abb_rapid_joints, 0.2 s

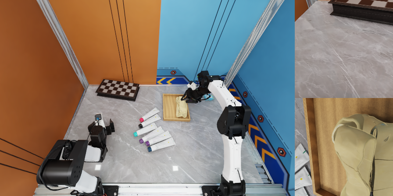R joints 4 136 130 -70 -30 13, 506 -188 106, 16 51 -84, -5 -85 -53, 42. L joints -1 90 14 59 -14 -1, 361 345 72, 92 23 -32, 22 -97 -8, 96. Camera -54 57 797, 64 1 -77, 0 -100 -1
T_ROB_R: MoveAbsJ [3.7,136.2,130.0,-69.5,-29.9,12.5], vmax, fine, tool0;
T_ROB_R: g_MoveTo 42.1;
T_ROB_L: MoveAbsJ [-0.6,89.8,14.1,59.3,-13.6,-1.3], vmax, fine, tool0;
T_ROB_L: g_MoveTo 95.6;

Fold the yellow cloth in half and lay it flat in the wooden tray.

T_ROB_R: MoveAbsJ [3.1,136.9,127.9,-67.6,-31.5,11.7], vmax, fine, tool0;
T_ROB_R: g_MoveTo 42.5;
